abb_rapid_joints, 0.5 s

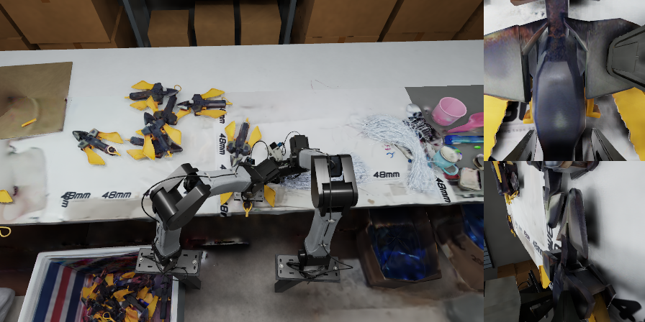R joints 5 111 57 -28 -58 8, 318 -57 43, 1 86 -52, 5 -52 -85, 0. L joints -51 107 66 -41 -11 -50, 247 -26 15, 23 1 -97, 0 -100 -2, 54. Camera -154 -6 969, 49 1 -87, 4 -100 1
T_ROB_R: MoveAbsJ [5.2,110.6,57.2,-27.6,-58.2,8.0], vmax, fine, tool0;
T_ROB_R: g_MoveTo 0.0;
T_ROB_L: MoveAbsJ [-51.2,107.0,65.9,-41.1,-11.1,-50.2], vmax, fine, tool0;
T_ROB_L: g_MoveTo 53.6;

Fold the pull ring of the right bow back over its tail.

T_ROB_R: MoveAbsJ [5.2,112.7,56.8,-28.6,-52.9,7.7], vmax, fine, tool0;
T_ROB_L: MoveAbsJ [-50.7,105.8,78.9,-64.4,1.2,-50.7], vmax, fine, tool0;
T_ROB_L: g_MoveTo 52.4;
